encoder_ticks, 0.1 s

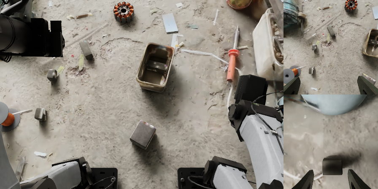R joints -17 64 25 -36 26 59, 164 -314 47, 11 -49 -87, -98 -20 -1, 57. L joints 12 77 98 -83 6 11, 278 233 321, 48 0 -88, -1 -100 0, 92. Camera -2 9 724, 36 1 -93, 0 -100 -1
1859,2773,2334,1641,2343,2715,57,2188,2925,3166,1100,2115,2177,92

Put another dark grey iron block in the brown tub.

1834,2798,2322,1678,2320,2680,58,2188,2925,3166,1100,2115,2177,92
